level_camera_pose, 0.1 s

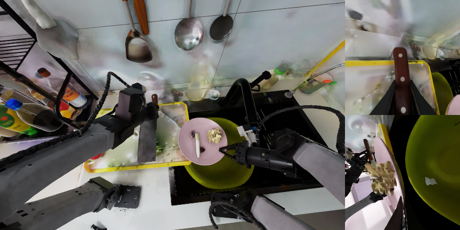R 172 489 101, -76 58 30, 54 82 -21, 5. L -99 469 284, 29 68 67, 92 -40 0, 27. Camera 551, -3 88 47, 100 4 0
R543622275424558530554582479005 L475617321529568567592460500027

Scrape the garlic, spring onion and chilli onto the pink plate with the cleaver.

R535622278427556539552583478000 L465624316517576563597477501003
